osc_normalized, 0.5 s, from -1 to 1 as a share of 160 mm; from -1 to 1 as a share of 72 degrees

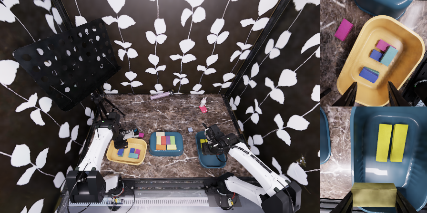R 179 -234 115, 19 3 -98, 5 -100 -2, 60. L 218 271 136, 7 -20 -98, -94 -33 0, 50. Camera -101 71 899, 62 -2 -78, -1 -100 2

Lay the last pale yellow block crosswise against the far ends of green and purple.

[0.588, 0.686, -0.043, 0.010, -0.007, -0.007, -0.06, 0.000, 0.000, 0.000, 0.000, 0.000, 0.000, -0.06]
